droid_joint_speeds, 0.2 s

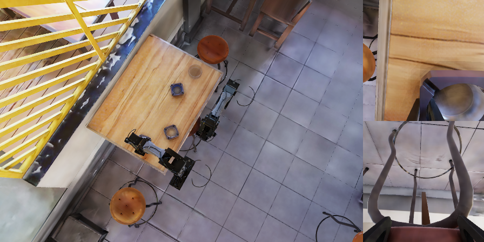R joints 90 168 56 24 25 -96, 66 -68 -304, 42 1 -91, -8 100 -2, 91. L joints -3 93 51 -35 -3 -12, 312 307 26, 23 5 -97, 16 -99 -1, 12. Camera -44 398 1789, 12 -21 -97, -86 -50 0

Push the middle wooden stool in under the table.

[0.00, 0.00, 0.00, 0.00, 0.00, 0.00, 0.00, 0.00, 0.00, 0.00, 0.00, 0.00, 0.00, 1.00]
